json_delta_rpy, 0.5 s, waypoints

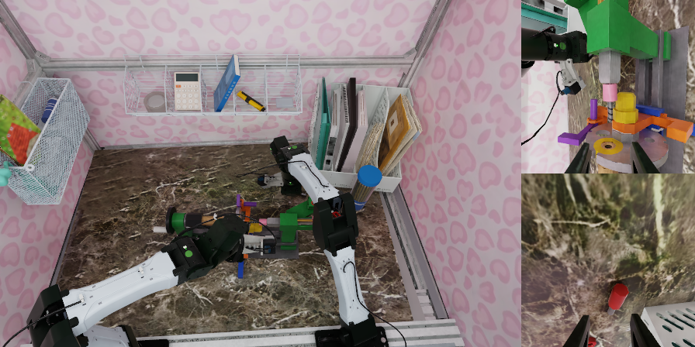R 483 -189 51, 15 -15 -98, 98 -12 17, 36. L 265 -28 204, 61 -44 -66, -72 6 -70, 34. Camera -88 -45 979, 57 -3 -82, -5 -100 0

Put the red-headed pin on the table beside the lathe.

{"right": {"position": {"x": -0.1, "y": -1.8, "z": 2.7}, "rotation": {"roll": -0.6, "pitch": -0.2, "yaw": -0.4}, "grip": 0.40}, "left": {"position": {"x": 0.0, "y": 0.0, "z": -0.1}, "rotation": {"roll": 0.1, "pitch": 0.1, "yaw": 0.0}}}
